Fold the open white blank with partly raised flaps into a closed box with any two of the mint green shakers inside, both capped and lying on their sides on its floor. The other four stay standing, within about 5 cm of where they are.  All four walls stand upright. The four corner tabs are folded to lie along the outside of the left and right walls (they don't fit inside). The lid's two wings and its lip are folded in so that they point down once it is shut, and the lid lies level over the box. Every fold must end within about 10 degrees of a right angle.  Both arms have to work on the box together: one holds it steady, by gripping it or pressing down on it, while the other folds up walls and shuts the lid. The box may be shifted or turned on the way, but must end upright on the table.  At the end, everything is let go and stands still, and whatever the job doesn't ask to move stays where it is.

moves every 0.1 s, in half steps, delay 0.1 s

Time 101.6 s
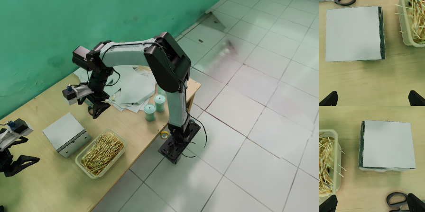C557 R426646338456577454427498568093 L389645301537586536568501427093

R500490497 L494490498
R498490499 L496492499
R498490499 L497494500
R498492499
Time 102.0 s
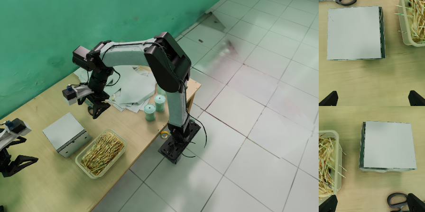C557 R426646337456576453426499568093 L388644300537586536569501428093

R498496499
hold
hold
hold
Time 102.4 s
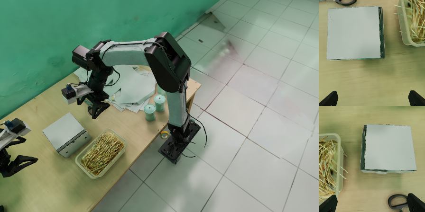C557 R426645337455575452427500568093 L388644300537586536569501428093

hold
hold
hold
hold
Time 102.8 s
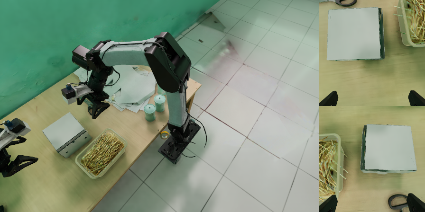C557 R426645337455575452427500568093 L388644300537585537569501428093

hold
hold
hold
hold
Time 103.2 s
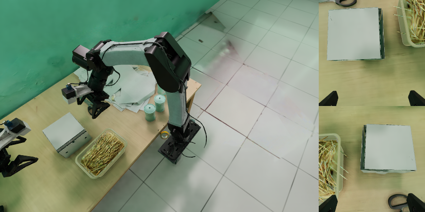C557 R426645337455575452427500568093 L388644300537585537569501428093

hold
hold
hold
hold
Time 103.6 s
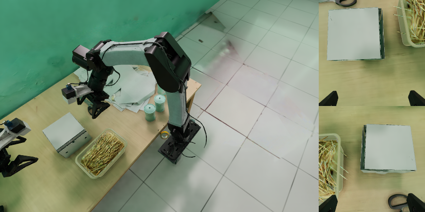C557 R426645337455575452427500568093 L388644300537585537569501428093

done
